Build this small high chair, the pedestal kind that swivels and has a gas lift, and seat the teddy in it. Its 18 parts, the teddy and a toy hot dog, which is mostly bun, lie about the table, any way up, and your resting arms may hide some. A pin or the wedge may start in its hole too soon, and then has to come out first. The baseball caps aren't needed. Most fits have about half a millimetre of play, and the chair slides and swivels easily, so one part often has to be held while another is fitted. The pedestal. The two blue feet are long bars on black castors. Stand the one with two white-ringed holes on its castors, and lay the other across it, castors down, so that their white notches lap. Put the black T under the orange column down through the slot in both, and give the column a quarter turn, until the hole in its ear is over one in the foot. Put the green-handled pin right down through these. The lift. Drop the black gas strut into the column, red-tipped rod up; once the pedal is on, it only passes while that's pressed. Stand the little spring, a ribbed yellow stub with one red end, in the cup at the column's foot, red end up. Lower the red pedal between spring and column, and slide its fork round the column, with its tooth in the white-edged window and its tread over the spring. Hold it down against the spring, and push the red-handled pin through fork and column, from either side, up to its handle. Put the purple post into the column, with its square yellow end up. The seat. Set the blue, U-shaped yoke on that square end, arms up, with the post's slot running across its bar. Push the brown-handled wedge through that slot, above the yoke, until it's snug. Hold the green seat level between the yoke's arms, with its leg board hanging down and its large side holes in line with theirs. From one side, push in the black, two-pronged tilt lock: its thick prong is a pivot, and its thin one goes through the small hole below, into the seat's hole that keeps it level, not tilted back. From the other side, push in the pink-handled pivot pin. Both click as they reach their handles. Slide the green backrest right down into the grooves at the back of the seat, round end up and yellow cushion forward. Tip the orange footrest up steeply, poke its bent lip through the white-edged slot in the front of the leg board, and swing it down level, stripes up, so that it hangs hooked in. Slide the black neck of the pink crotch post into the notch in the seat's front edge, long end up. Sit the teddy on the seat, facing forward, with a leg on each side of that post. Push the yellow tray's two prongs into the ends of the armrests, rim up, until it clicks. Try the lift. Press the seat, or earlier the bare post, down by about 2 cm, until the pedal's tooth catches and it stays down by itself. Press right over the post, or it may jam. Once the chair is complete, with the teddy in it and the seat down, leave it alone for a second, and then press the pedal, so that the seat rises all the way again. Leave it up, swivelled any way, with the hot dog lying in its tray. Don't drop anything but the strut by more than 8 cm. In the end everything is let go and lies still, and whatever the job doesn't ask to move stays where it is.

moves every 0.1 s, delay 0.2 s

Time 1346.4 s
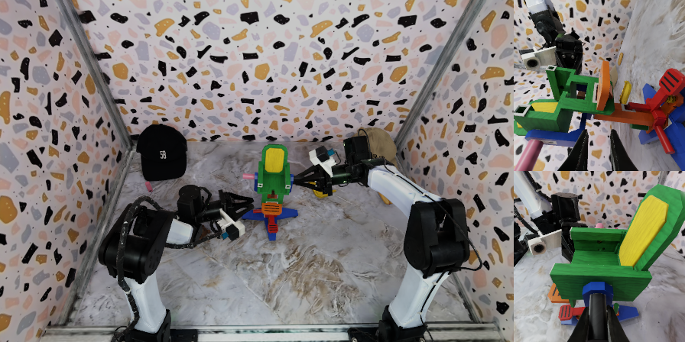C549 R532661384403525503503500600013 L500677375596505528503596473020

L474505524480480495520
L473505524480480495520
L473504523481480494511
L471504524481479494500
L470503524482479493500
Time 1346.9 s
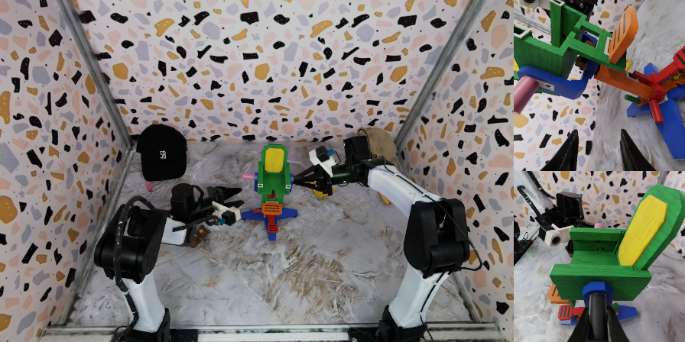C549 R532661384403525503503500600013 L491680384587511548516586451039

L470502523483478493500
L469501523485478492500
L468499523486478492500
L466499523486478491500
L465499522487477491500
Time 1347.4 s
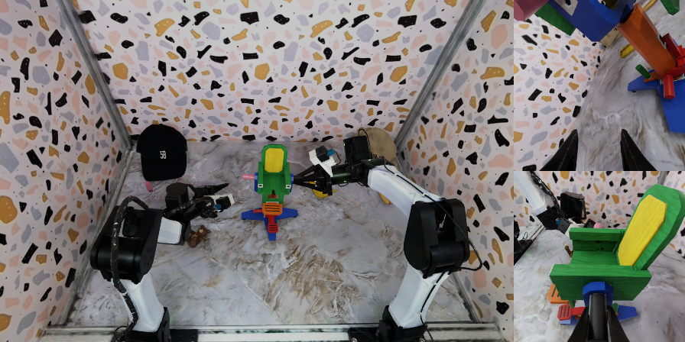C549 R532661384403525503503499600013 L481685392573519565537570439040

L464499520488477491500
L464499518488477490500
L463498518489477490500
L462497517490477490500
L461497515491476490500
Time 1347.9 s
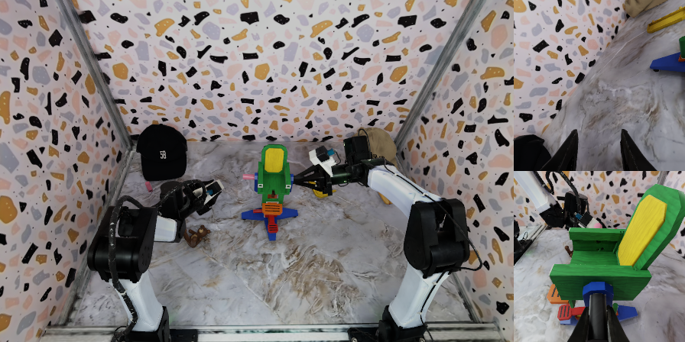C549 R532661384403525503503499600013 L469689400555527579560552440040

L461498513492476490500
L460498512493476490500
L460496511493475490500
L458496510494475490500
L458497508495475490500
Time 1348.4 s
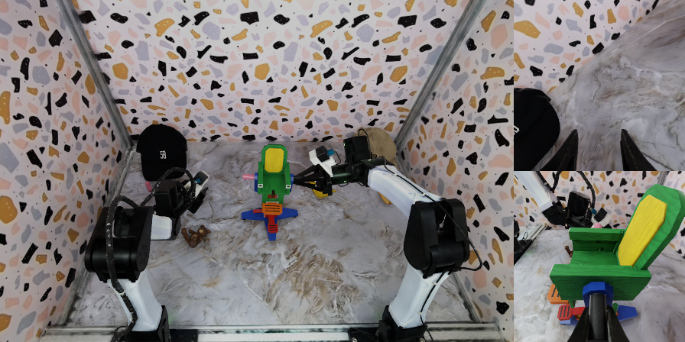C549 R532661384403525503503499600013 L454692405532536588583534456040

L457497506496474490500
L458497506496474490500
L458497504497474490500
L457497503497474490500
L456499500498473490500
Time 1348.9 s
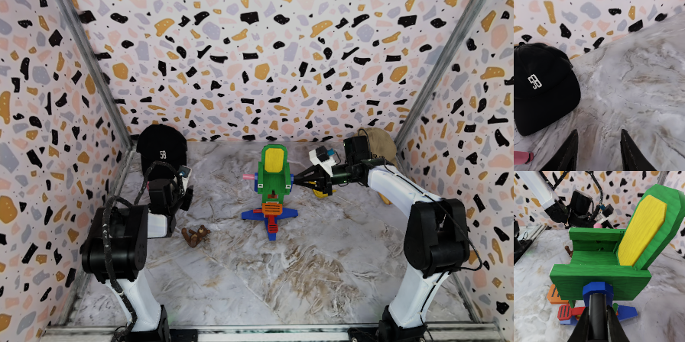C549 R532661384403525503503499600013 L441695407511542590595521478040

L456500499498473490500
L456500497499473491500
L456501496499473491500
L468500497500480495500
L471501497501482495500
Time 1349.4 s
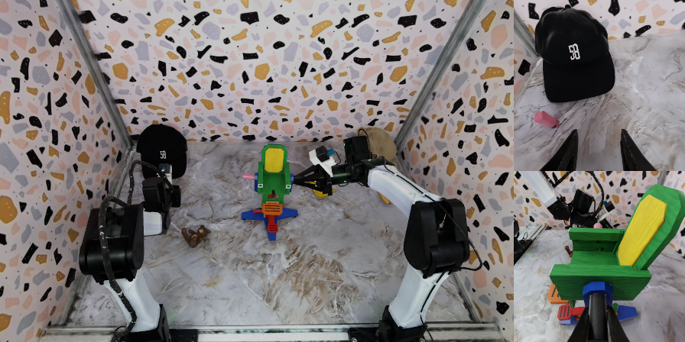C549 R532661384403525504503499600013 L426697406488547587599508509040

L473502497501483496500
L472503497501483496500
L478502498501487498500
L482502499501489499500
L484503499501491499500
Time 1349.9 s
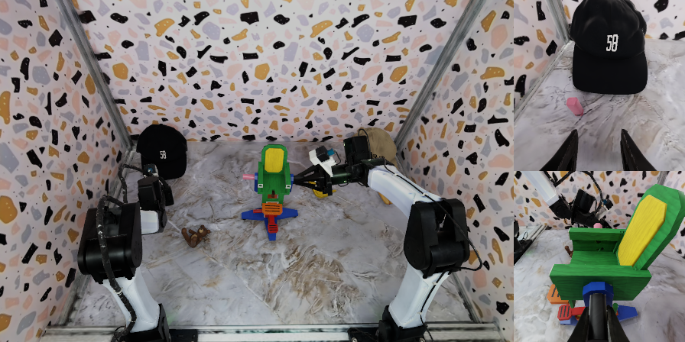C549 R532661384403525504503499600013 L417698405474549583596502529040

L484503500501492499500
L484503500500492500500
L485502501501493500500
L486501501501494500500
L486502500501494500500
